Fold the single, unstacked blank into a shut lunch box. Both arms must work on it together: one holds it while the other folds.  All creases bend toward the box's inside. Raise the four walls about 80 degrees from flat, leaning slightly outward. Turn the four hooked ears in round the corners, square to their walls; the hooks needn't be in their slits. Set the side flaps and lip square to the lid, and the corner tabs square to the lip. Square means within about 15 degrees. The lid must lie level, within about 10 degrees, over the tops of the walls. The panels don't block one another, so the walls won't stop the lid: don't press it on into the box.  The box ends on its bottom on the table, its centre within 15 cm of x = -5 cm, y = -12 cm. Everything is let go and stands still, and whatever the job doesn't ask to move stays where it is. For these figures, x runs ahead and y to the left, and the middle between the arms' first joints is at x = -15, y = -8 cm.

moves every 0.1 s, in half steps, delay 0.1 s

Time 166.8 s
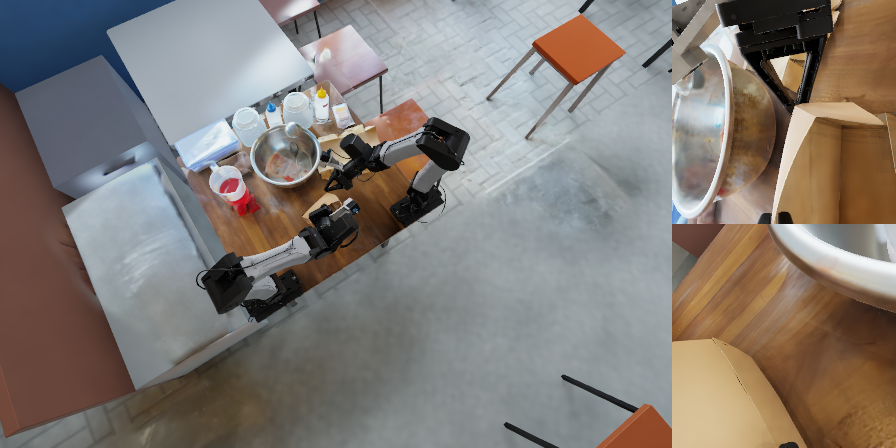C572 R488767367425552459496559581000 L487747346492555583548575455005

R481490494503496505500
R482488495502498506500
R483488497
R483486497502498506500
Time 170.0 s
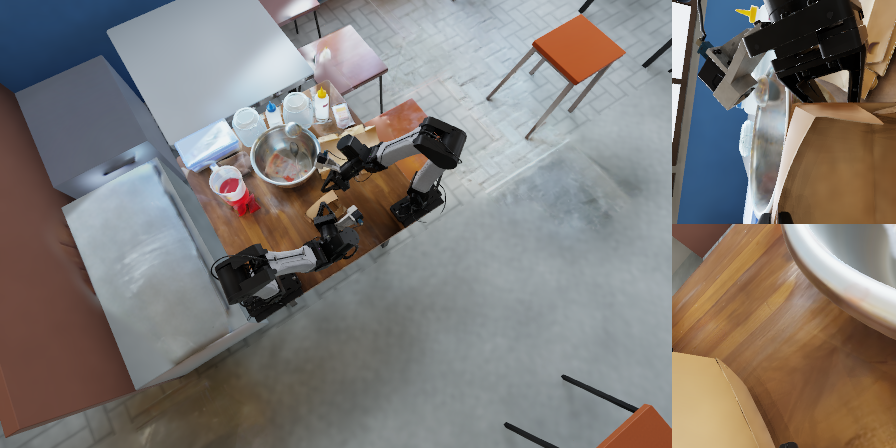C572 R485766366425551458493557582000 L487747348481519596524596486005

L498502504510496510496
L497506502507498510496
L497510502504498509496
L497510502501498509496
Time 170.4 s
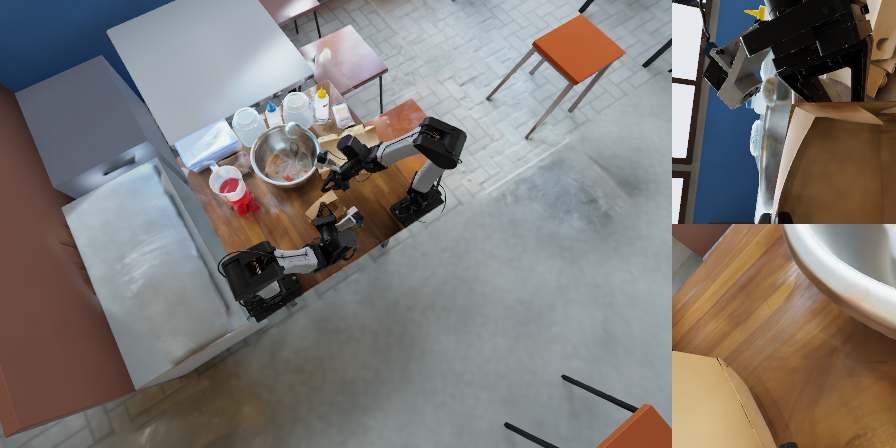C572 R485766366425551458493557582000 L486748349480514597520598490005

L497510502500498507496
L497512502
L495514503
L495516503
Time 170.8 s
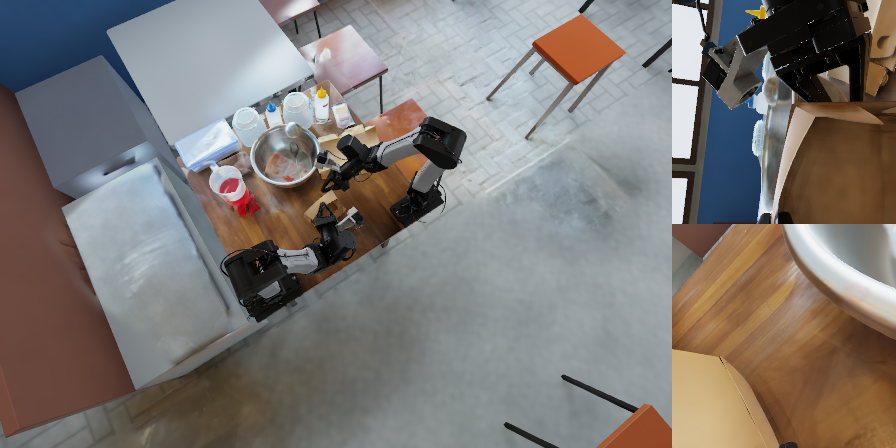C572 R485766366425551458493557582000 L486748349480513597519598491005

L495516503
L497514502
L497512502499500506496
L497510502499500506496
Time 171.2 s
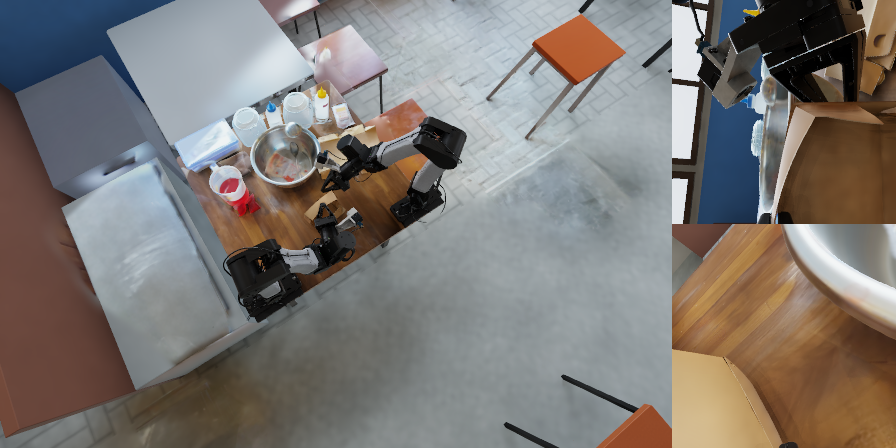C572 R485766366425551458493557582000 L486749349480513597519598491005

L497510502497498507496
L498510504497498507496
L500510503497498507496
L500508503
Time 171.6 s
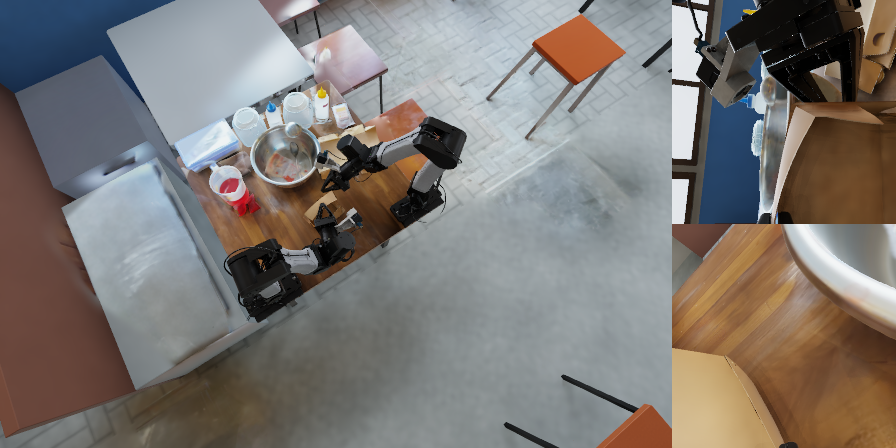C572 R485766366425551458493557582000 L486750349480513597517598490005

hold
hold
hold
hold
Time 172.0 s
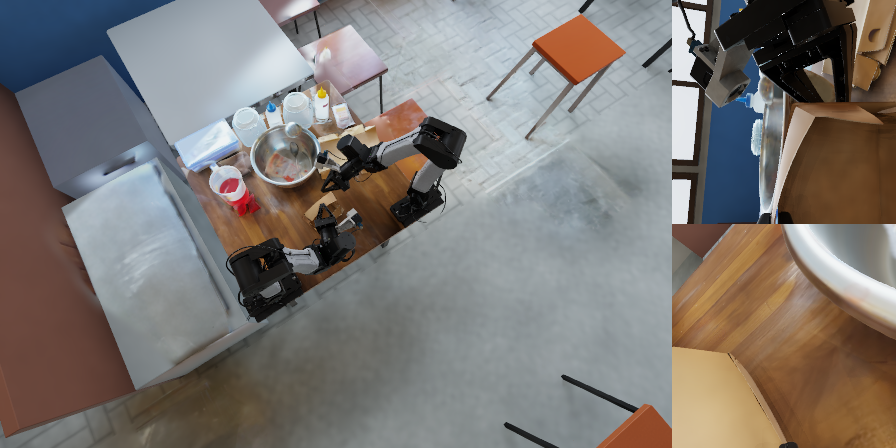C572 R485766366425551458493557582000 L486751349480513597516598490005

hold
hold
hold
hold
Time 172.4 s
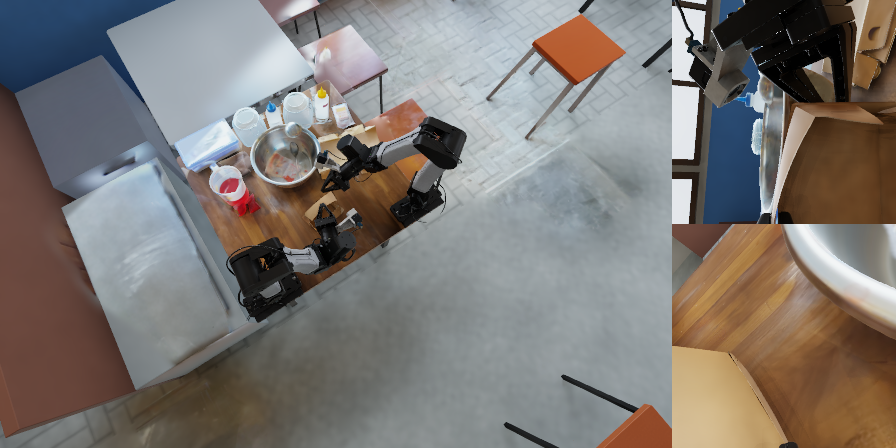C572 R485766366425551458493557582000 L486751349479513597515598490005

hold
L500498500500500497514
L500498500500500497513
L500498500500500497510
hold
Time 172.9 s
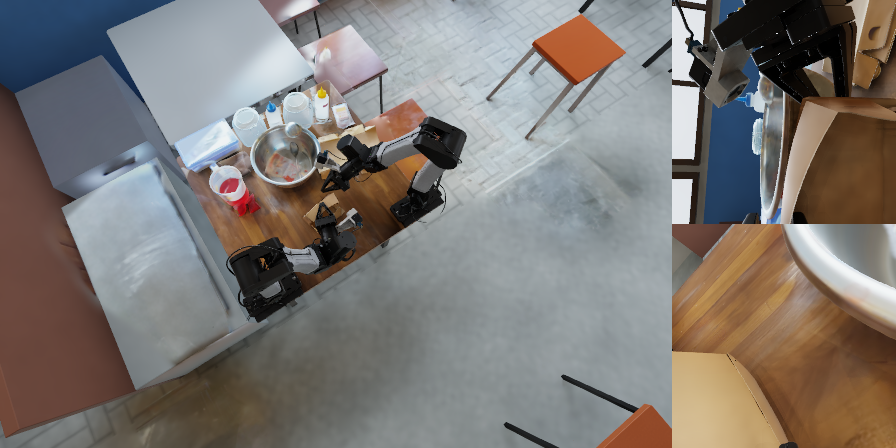C572 R485766366425551458493557582000 L486751349479513597515598490017

hold
hold
L505496497
L509496491
L509496491
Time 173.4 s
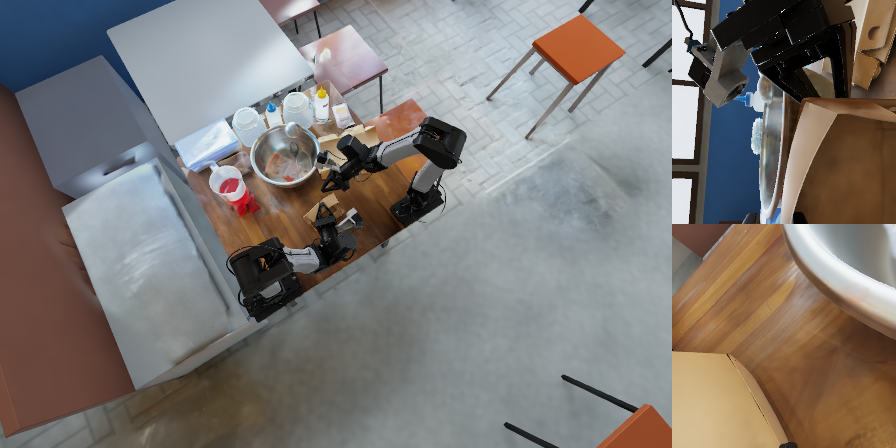C572 R485766366425551458493557582000 L486751349479513597516598490017

L509498489
L511498485
L511498485
L509498489
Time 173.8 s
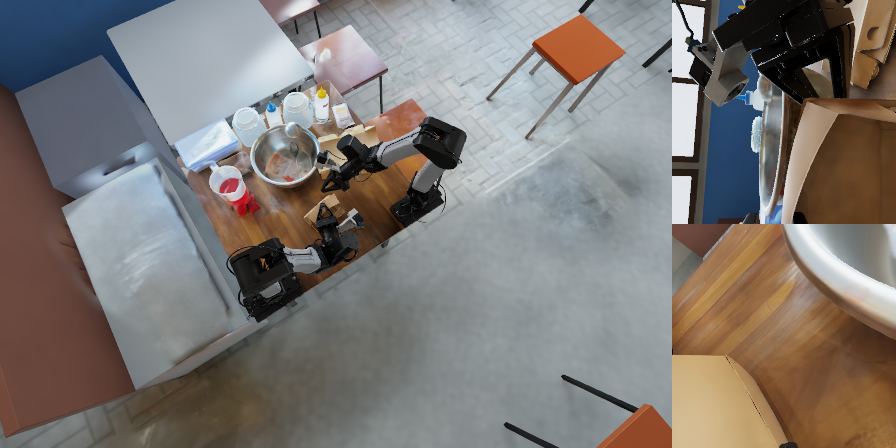C572 R485766366425551458493557582000 L487751348478514597516598490017

L504498492
L504498495
L504498495
L505496494
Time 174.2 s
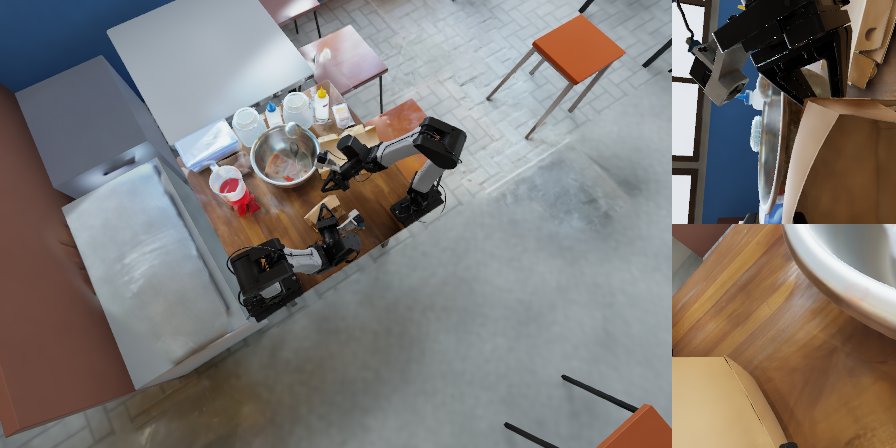C572 R485766366425551458493557582000 L487751347478514597516598490017

L504498495
L503496498
hold
hold
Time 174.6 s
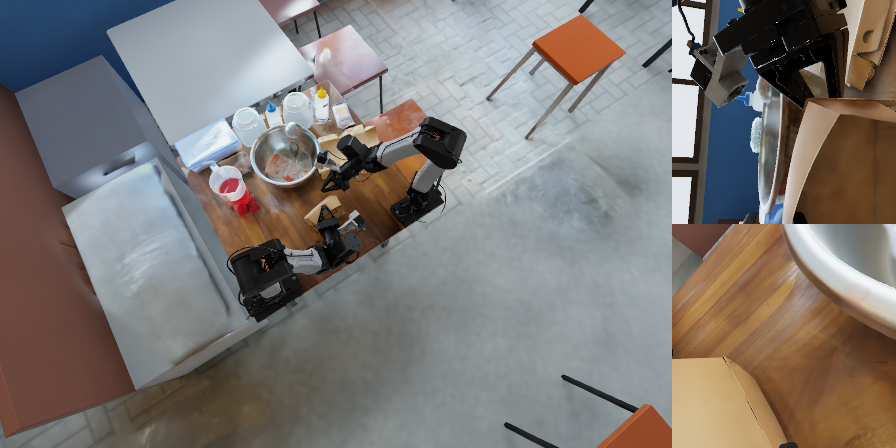C572 R485766366425551458493557582000 L487751347479513597516598490017

hold
hold
hold
hold
L500500500500500500515
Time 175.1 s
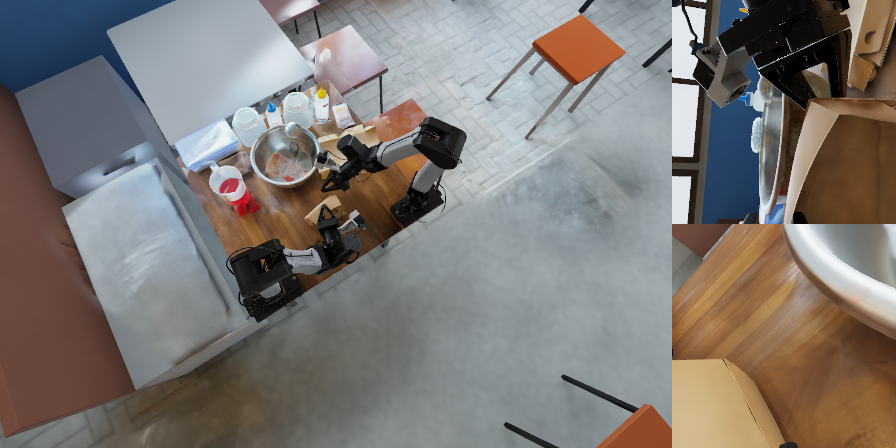C572 R485766366425551458493557582000 L487750347479513597516598490017

L500500500500500500515
L500500500500500500508
hold
hold
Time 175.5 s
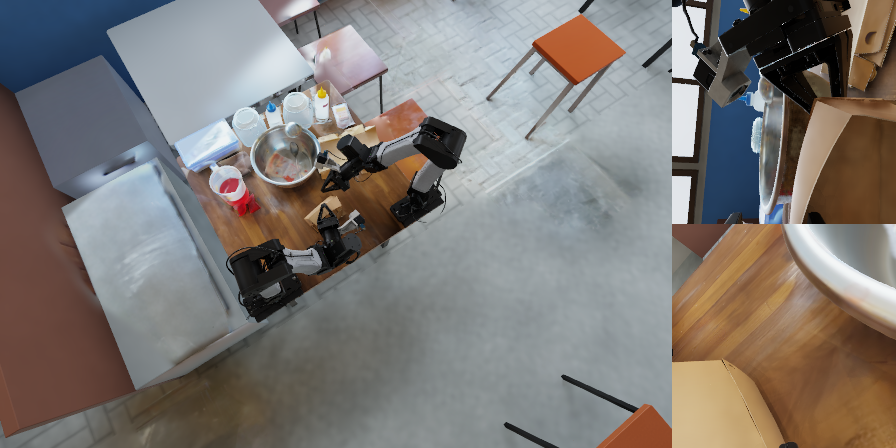C572 R485766366425551458493557582000 L488750347479513597517598490031

hold
R503500498 L504502495501500494500
R505500494 L510502490504500488500
R507500493 L514504488506498477500
R509500491 L514506488507494468500
R510500493 L509508491507494471500
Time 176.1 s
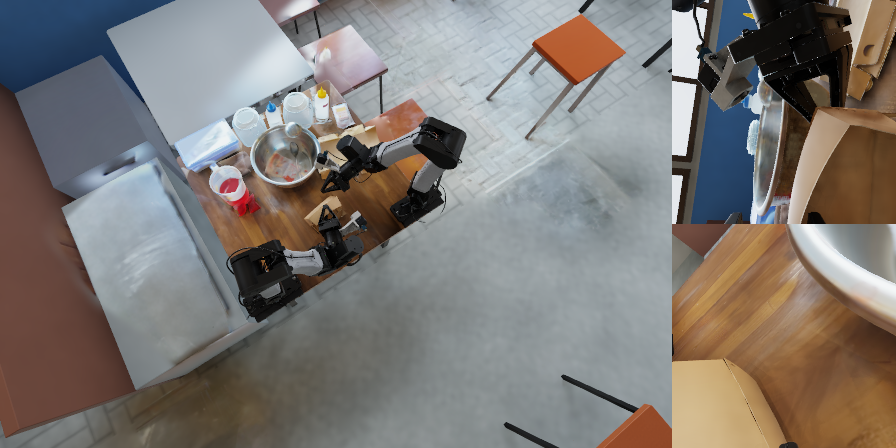C572 R485766365425551458492557582000 L490750345480513597524597492031

R511498492 L506512491508492465500
R511496492 L503518490507492461500
R509496496 L501518492505492472500
R508498497 L500518493506492467500
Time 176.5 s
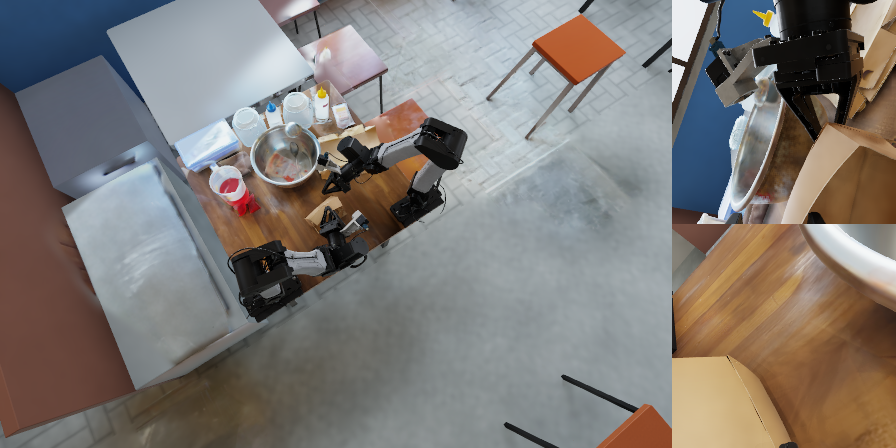C572 R486766364425551457492557582000 L492749344480513597543590497031

R509500499 L498518494508492463500
R509500499 L497518495505494472500
R506498501 L496516498504496485500
R504496502 L496514498
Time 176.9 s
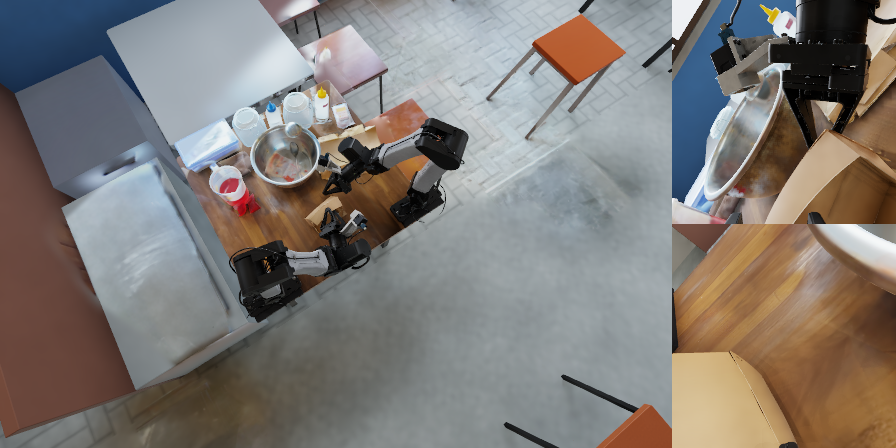C572 R487766363426551457492557581000 L493750343480513597559581502031

R504496502 L496514498
R503496500 L496514498
L494514499
L496512501
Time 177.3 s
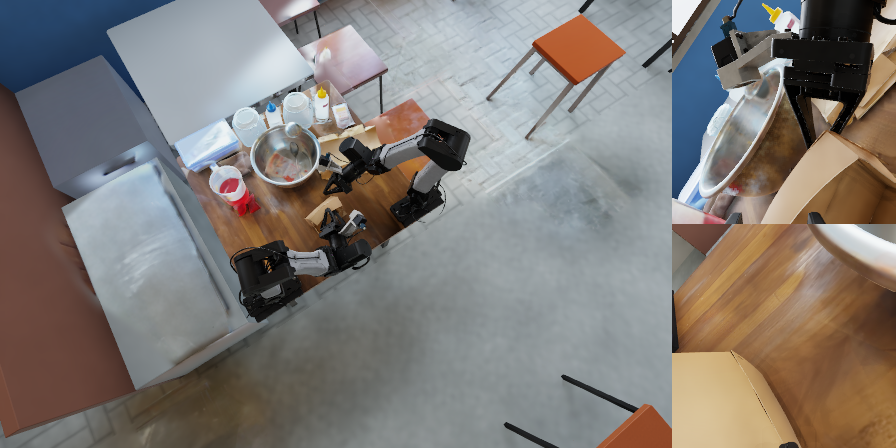C572 R487766363425551458493557582000 L493750343479513597561579503031

L497508500
L494504499
L494504499
L494504499
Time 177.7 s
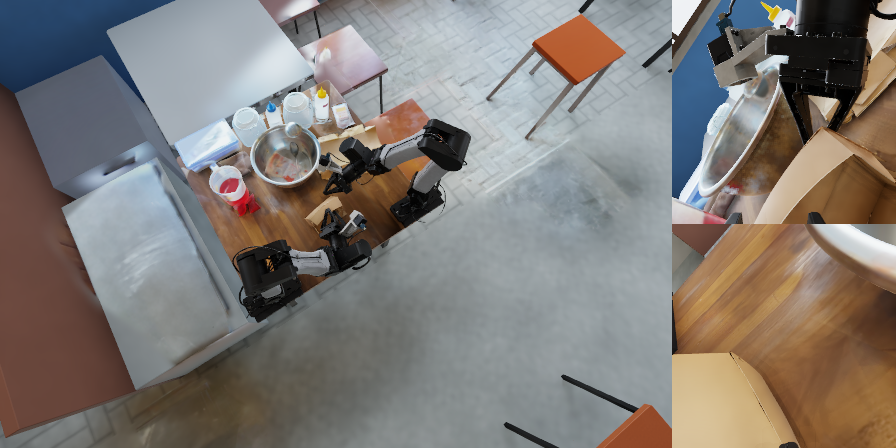C572 R487766363425551458493557582000 L493751343479512597560580503031

L497502500
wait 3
L503504498
L507508495
L507514495
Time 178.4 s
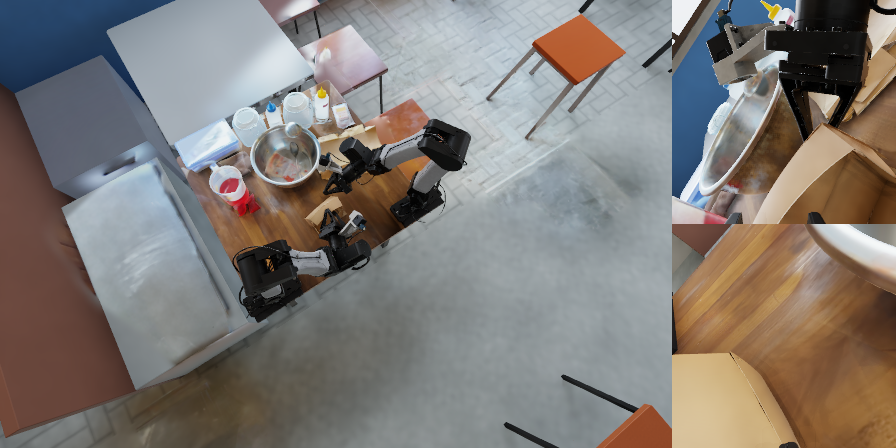C572 R487766363425551458493557582000 L492752343478512597559580503031

L508516497
L507514500
L506514501
L506508501501500494500
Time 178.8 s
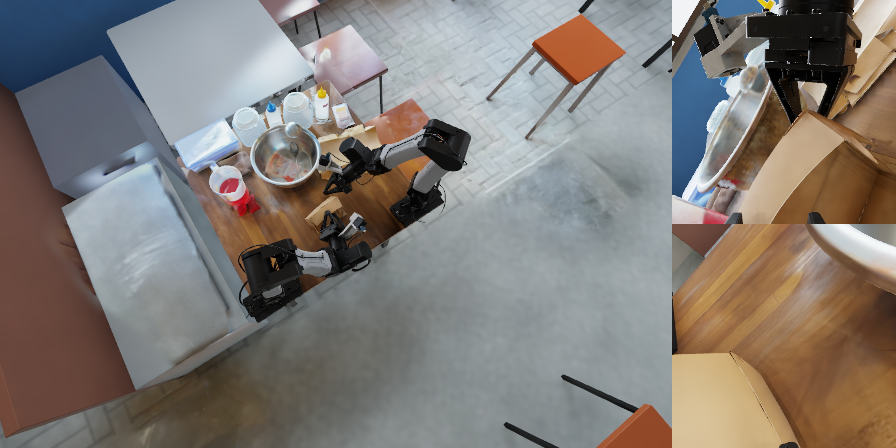C572 R487766363425551458493557582000 L492755343478513597557582502031

L504510502501500494500
L501512502
L501516502
L500516503
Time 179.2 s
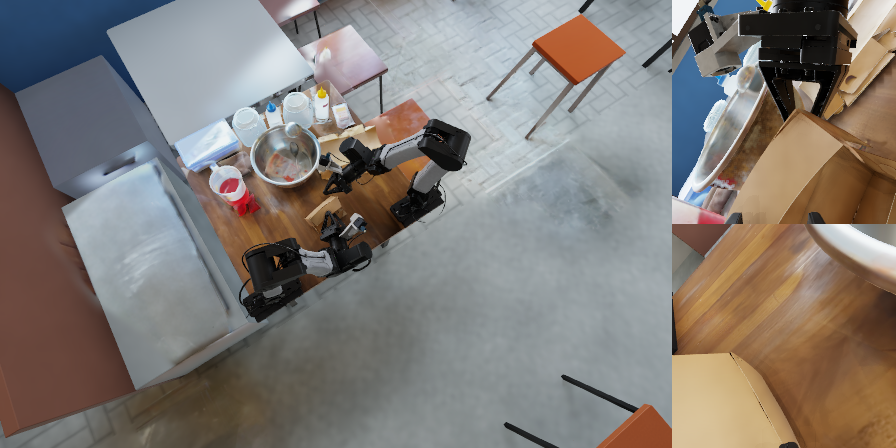C572 R487766363425551458493557582000 L493756343478512597558581503031

L501512502
L501506502
L503504500
hold
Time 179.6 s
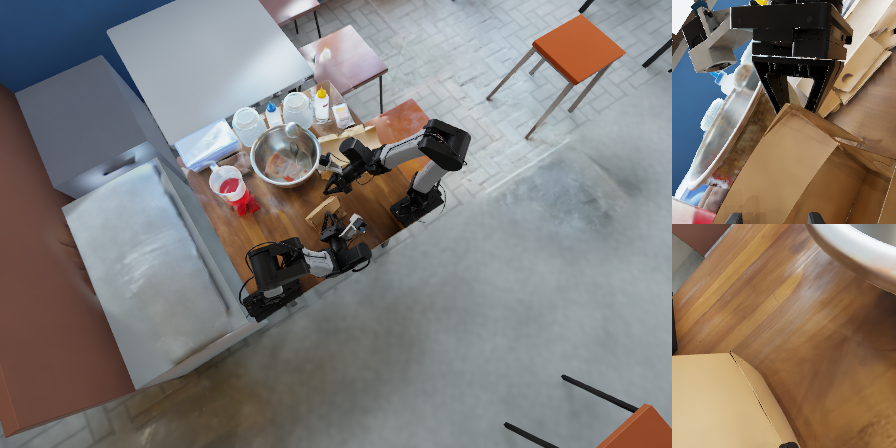C572 R487766363425551458493557582000 L493758343479512597559581503031

L501504502
L501504502
hold
hold
